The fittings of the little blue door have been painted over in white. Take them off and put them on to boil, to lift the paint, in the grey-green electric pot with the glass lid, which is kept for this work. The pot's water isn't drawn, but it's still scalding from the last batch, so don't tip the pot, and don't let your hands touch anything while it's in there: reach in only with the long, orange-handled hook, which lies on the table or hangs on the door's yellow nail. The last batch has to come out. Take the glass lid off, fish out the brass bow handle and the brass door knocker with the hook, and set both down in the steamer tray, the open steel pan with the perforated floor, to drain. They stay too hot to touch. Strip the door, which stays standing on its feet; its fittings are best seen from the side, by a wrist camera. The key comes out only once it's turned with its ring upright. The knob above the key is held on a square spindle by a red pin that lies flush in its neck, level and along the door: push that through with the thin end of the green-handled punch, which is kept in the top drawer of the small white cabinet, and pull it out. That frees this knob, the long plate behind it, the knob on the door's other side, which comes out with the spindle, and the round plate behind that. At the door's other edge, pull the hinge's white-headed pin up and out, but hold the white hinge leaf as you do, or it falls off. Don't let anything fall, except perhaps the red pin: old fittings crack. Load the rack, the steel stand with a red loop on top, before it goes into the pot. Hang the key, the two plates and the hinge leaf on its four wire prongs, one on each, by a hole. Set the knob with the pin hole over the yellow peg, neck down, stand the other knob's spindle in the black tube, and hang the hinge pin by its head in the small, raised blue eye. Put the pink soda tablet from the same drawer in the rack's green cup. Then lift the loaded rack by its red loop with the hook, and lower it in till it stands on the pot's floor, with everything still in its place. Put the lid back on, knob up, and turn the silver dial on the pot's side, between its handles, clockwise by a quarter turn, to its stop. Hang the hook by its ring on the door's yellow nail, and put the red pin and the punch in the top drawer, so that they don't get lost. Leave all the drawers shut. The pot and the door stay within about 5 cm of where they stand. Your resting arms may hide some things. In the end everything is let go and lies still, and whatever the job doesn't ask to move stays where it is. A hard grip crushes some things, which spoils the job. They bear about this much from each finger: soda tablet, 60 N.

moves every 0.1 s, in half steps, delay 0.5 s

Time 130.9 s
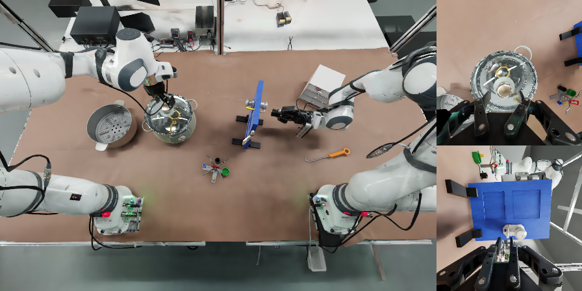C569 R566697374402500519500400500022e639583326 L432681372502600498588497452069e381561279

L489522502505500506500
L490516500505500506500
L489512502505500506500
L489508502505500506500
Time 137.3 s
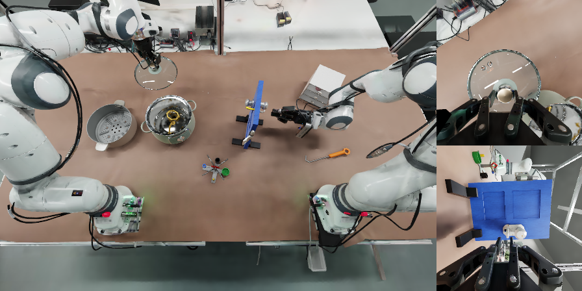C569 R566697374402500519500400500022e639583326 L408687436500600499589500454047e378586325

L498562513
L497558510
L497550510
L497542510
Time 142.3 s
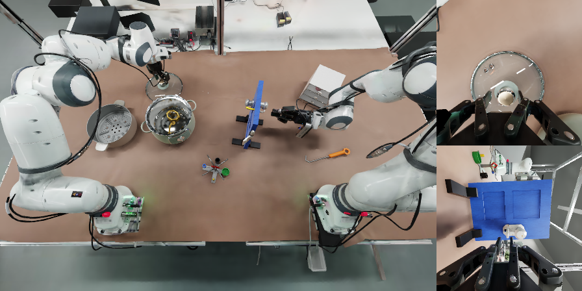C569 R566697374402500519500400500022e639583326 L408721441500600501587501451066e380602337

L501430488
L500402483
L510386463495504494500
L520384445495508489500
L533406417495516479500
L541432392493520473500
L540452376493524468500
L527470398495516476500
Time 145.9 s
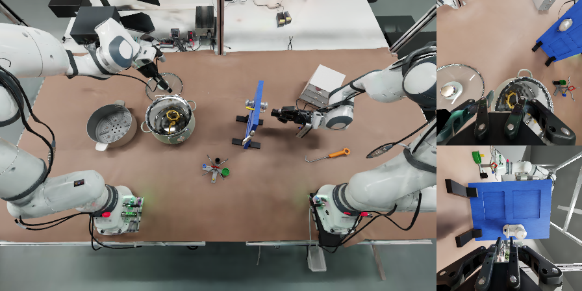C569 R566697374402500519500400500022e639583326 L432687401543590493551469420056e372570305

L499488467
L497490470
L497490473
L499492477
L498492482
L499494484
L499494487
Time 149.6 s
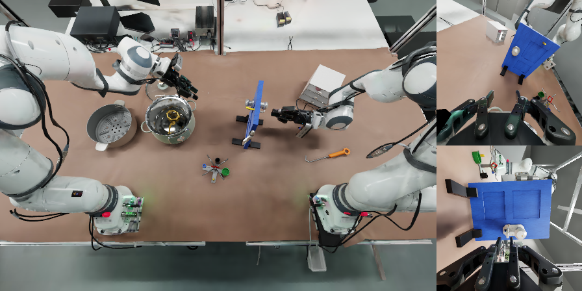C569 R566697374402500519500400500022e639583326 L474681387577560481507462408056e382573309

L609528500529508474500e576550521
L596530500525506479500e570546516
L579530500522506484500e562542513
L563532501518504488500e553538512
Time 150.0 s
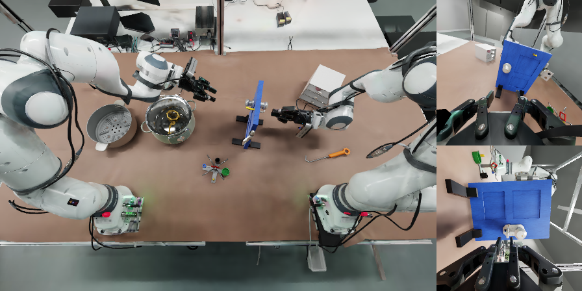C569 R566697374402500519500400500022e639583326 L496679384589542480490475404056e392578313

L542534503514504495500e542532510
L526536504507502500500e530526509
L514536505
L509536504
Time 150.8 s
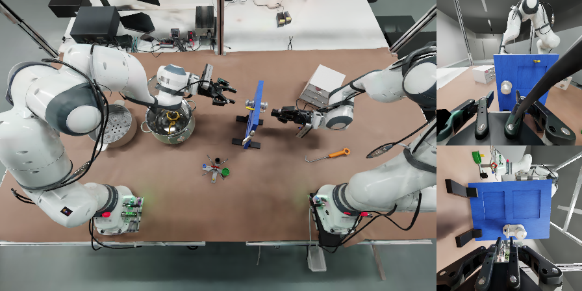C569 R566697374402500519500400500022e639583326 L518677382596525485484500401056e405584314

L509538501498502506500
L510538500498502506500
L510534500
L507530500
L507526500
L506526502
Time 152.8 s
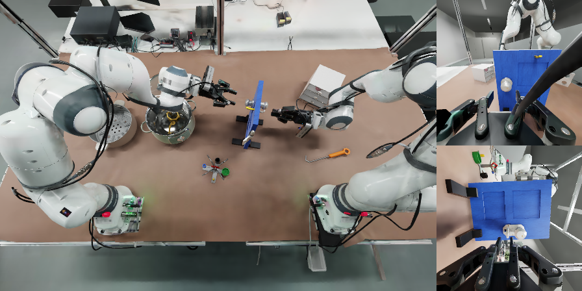C569 R566697374402500519500400500022e639583326 L519681382595526484483500401056e406586315

hold
L512506497
L526510494499502502500
L545516493
L555522493499504502500
L545520496
L543518499
L536514501
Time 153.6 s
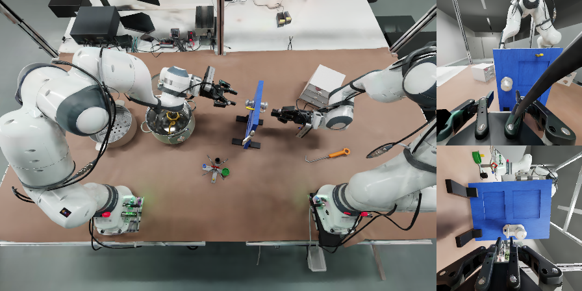C569 R566697374402500519500400500022e639583326 L520682382595526484483500401056e407587316

L533510502
L529506501
L526504502
L525504503
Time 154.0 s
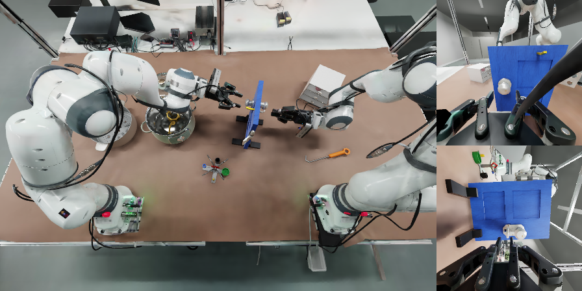C569 R566697374402500519500400500022e639583326 L526684380595527481480501402056e411590316

L519502504
L519504504
L520504502
L519502504
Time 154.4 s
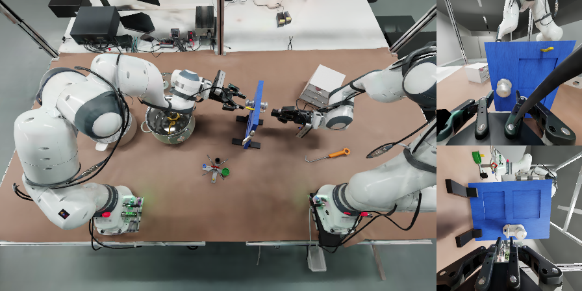C569 R566697374402500519500400500022e639583326 L530686380594527480480501402056e413593317

L515502503
L511500505
L506498505
L505498506
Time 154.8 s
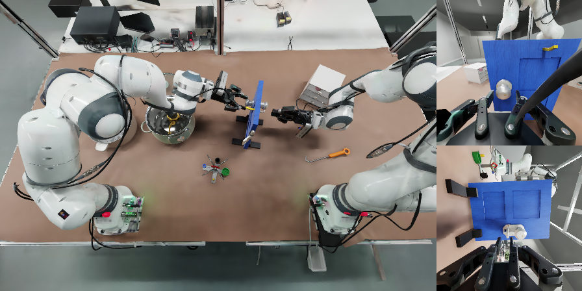C569 R566697374402500519500400500022e639583326 L533686379594527480479501402056e414594317

L505498506
L504498505
L504498505
L504498505
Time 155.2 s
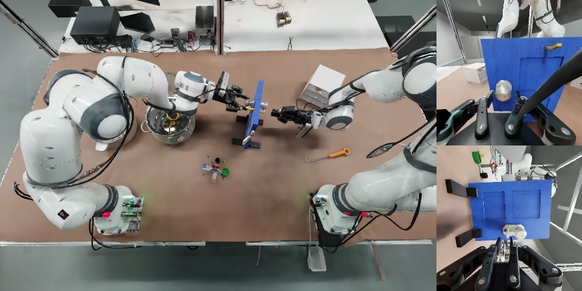C569 R566697374402500519500400500022e639583326 L534687379594527480479501402056e415595317

L504498505
L504498505
L505498504
L502498504
hold
L498498503
L498498503
L498498503
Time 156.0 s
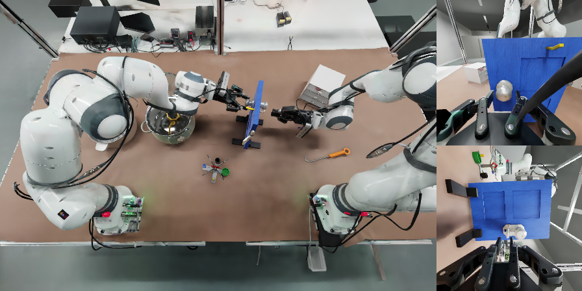C569 R566697374402500519500400500022e639583326 L535687379594527481480500402056e415595317

hold
hold
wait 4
L501500498500500500460
L501500498500500500460
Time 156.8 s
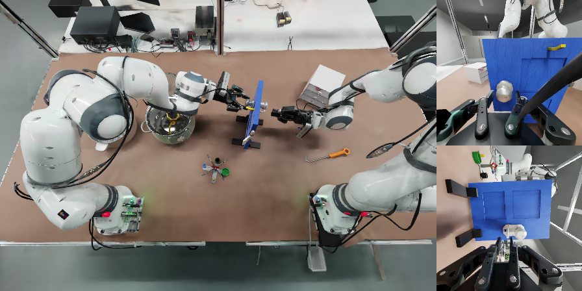C569 R566697374402500519500400500022e639583326 L535687379594527482481500402056e415595317

L501500498500500500460
L500500500500500500461
L500502500500500500462
L500502500500500500462
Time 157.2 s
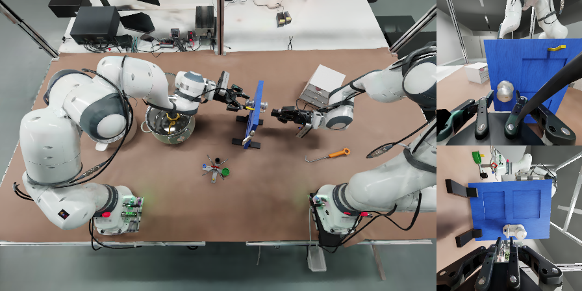C569 R566697374402500519500400500022e639583326 L535687380595527482481500402055e415595317

hold
hold
hold
hold
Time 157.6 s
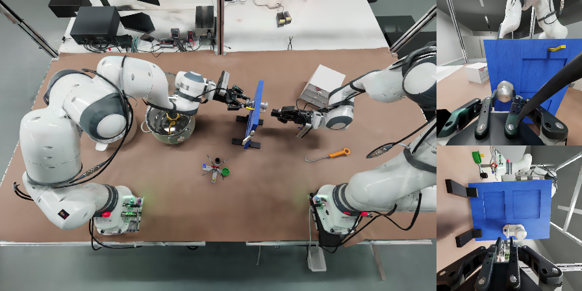C569 R566697374402500519500400500022e639583326 L535687380595527482481500402038e415595317

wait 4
R489500505
R478500506502498501500
R466502510
R459502515504498501500
R459504519
R464504523
R468506524
R474506523503506502500
R476508522500506503500
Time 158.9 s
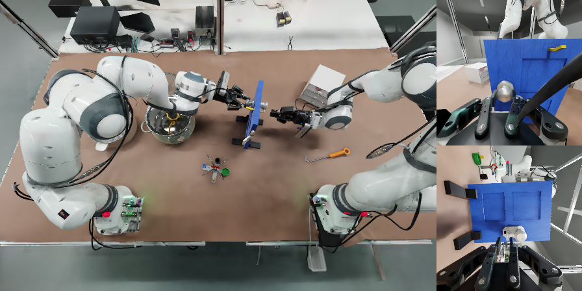C569 R563697373401500517500400500022e638583326 L535687380595527482481500402038e415595317

R476508522500506503500
R475508524
R475508524
R479510522
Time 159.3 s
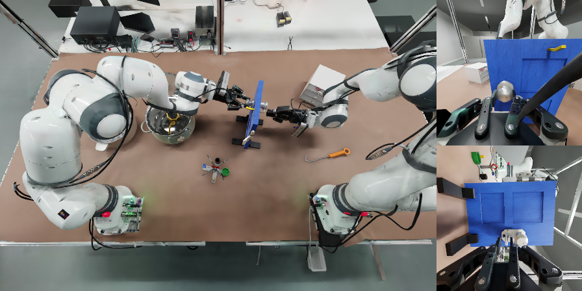C569 R559696373401500515500400499022e636583326 L535687380595527482481500402038e415595318

R485510521
R489510522
R492510521500506503500
R492510521500506503500
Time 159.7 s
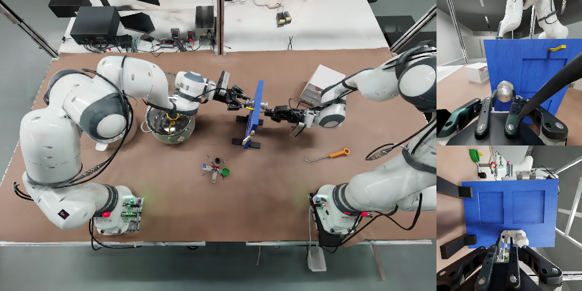C569 R556696373401500515500400499022e635583326 L535687380595527482481500402038e415595318

R493512517
R492512514
R492512514
R493512513
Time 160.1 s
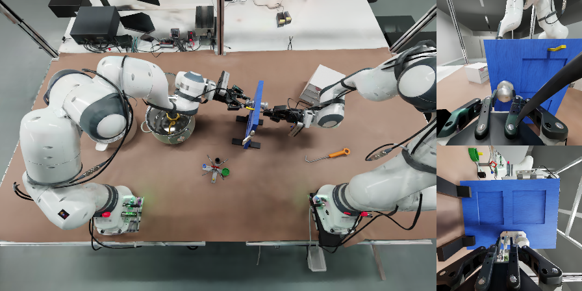C569 R555696374401500515500400498022e635583326 L535687380595527482481500402038e415595318

R493512513
R493512513
R493512513
R493512513
R495512511
R496512509
R498508506
R500504503
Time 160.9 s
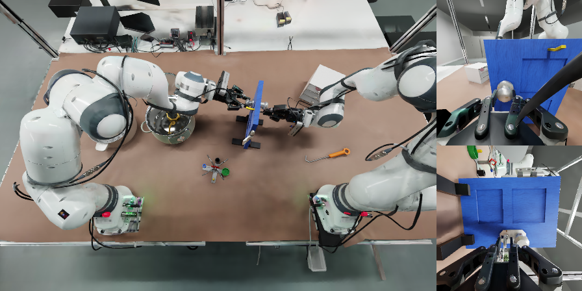C569 R555696375401500516500400498022e635583326 L535687380595527482481500402038e415595318

hold
R500494500
R501494498
R501494498
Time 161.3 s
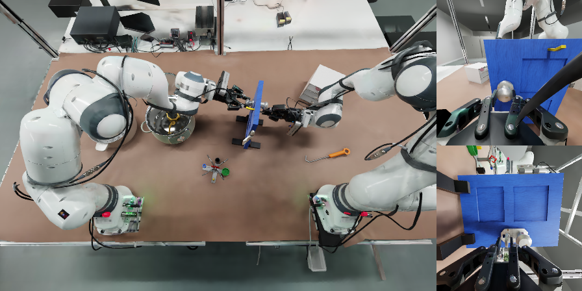C569 R554697376402499517500400498022e635584327 L535687380595527482481500402038e415595318

R501494498
R501494498
R503494500
R503494500
R503492500500500500493
R503488500500500500493
R503486500500500500488
R503484500500500500494
R503486500500500500486
R504490498500500497491
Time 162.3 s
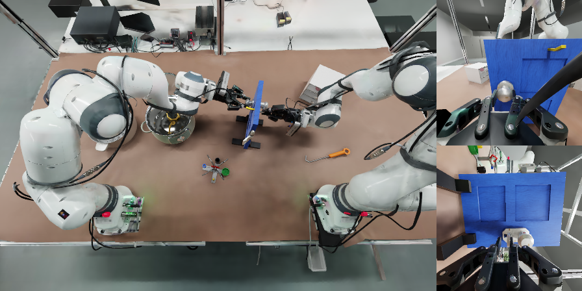C569 R553698376402499517500400498022e635585328 L535687380595527482481500402038e415595318

R504492498500500497491
R504494498500500497495
R504494498500500497495
R504494498500500497495
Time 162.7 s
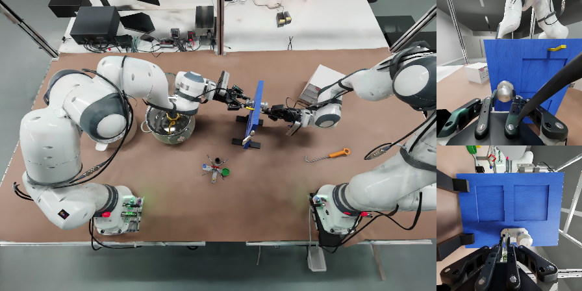C569 R553697376402498517502400498009e635585328 L535687380595527482481500402038e415595318

R504494498
R504494498
R504494498
R504494498
R504494498
R504494498
R504494498
R504496498
R502496497
R502496497
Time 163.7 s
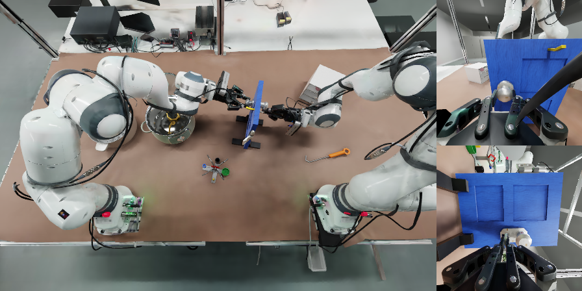C569 R553697377402498517502400498006e635585328 L535687380595527482481500402038e415595318

R501496498
R501496498
R501496498
R501496498
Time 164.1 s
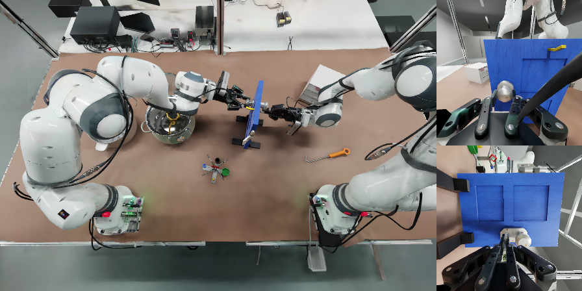C569 R554696377402499517500400497006e635584327 L535687380595527482481500402038e415595318

R501496498
R501496498
R501496498
R501496498
R501496498
R501496498
R501496498
R501496498
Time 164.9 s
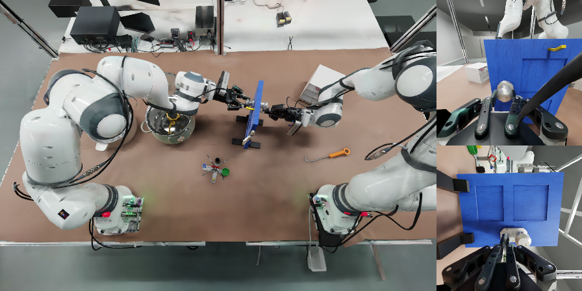C569 R554696376402499517500400498006e635584327 L535687380595527482481500402038e415595318

R501496498506500499495
R501496498510500500495
R501496498522500496495
R501496498532500496495
R501496498542500493495
R501496498547500492495
R501498498553500492495
R501500498557500489494
R501500498561500490494
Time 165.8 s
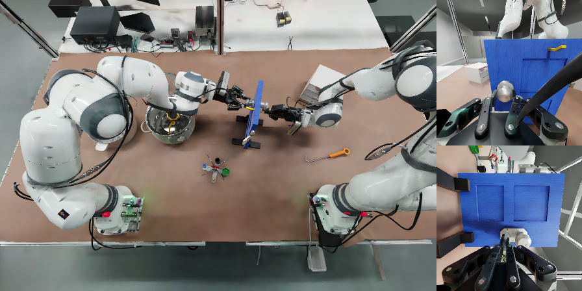C569 R554696376402499517499400494006e635584327 L535687380595527482481500402038e415595318

R501500498563500489492
R501500498563500489491
R501500498564500490489
R500500500564500490488
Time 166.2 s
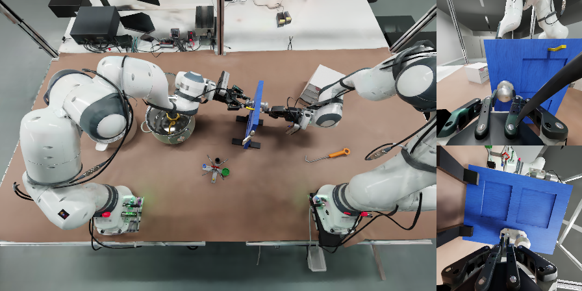C569 R554696376402499518496403476008e635584327 L535687380595527482481500402038e415595318

R500500500565500488487
R500500500568500488485
R500500500571500487484
R498500499571498487482
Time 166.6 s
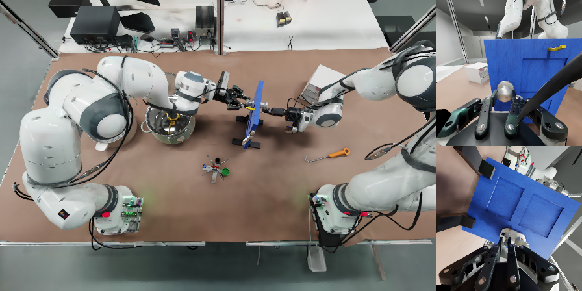C569 R554696376402499518492412454013e635584327 L535687380595527482481500402038e415595318

R498500499571498487480
R497502498568498488479
R497504498567498486478
R498504496567498486476
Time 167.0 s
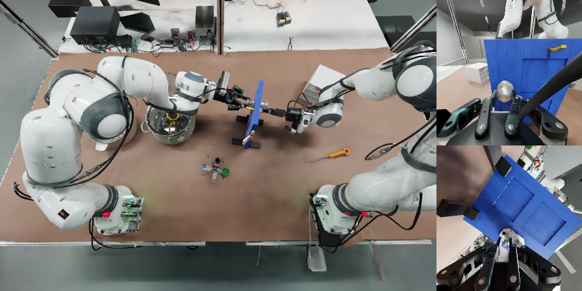C569 R554696377402499518489425434019e635584327 L535687380595526482481500402038e415595318

R496506495567498486476
R496508495567498486475
R496510495565498485490
R496512495561498485490
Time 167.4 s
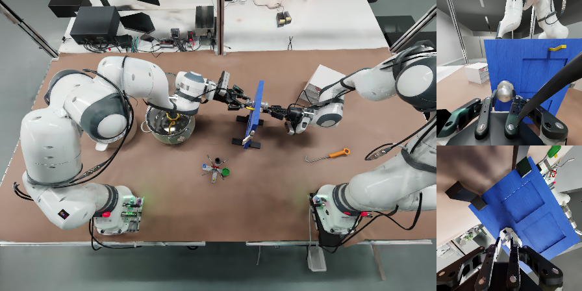C569 R554695377402498519485446417024e635583327 L535687380595526482481500402038e415595318

R496514495556498484490
R496516495548498485490
R496520495538498488490
R491522489524494490487
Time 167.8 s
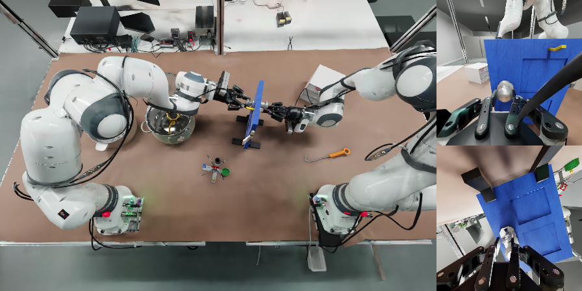C569 R554694377402497519483471406027e635583326 L535687380595526482481500402038e415595318

R500500500500500500500
R500500500500500500500
hold
hold
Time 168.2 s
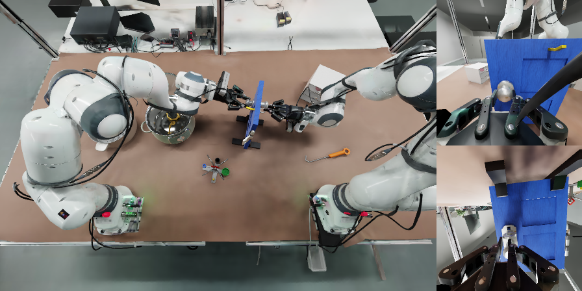C569 R555693379402497520480495402006e635583326 L535687380595526482481500402038e415595318

hold
R499504502
R497504500
R497504500
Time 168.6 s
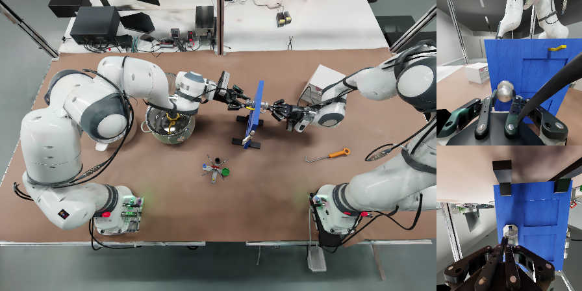C569 R556693379402496521480498402000e635583326 L535687380595526482481500402038e415595318

R496506499
R496506499
R496506499e493502500
R496506499508500496500e494502501
R498508499516500495500e494502501
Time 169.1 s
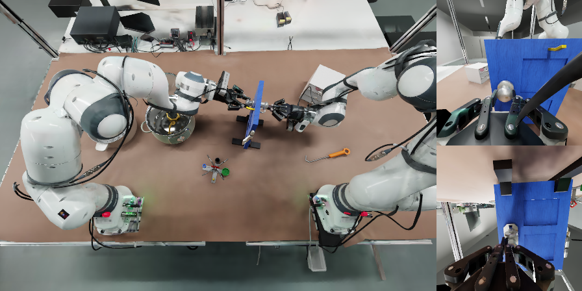C569 R556693379402496521479498402000e635582326 L535687380595526482481500402038e415595318

R501508498525500493500e497502500
R504508498533500492500e499502502
R505508496540500489500e500502503
R506510495548500488500e503502502
R509510491554500487500e505502504
R511512491559498486500e506502502
R514514488563498484500e508504503
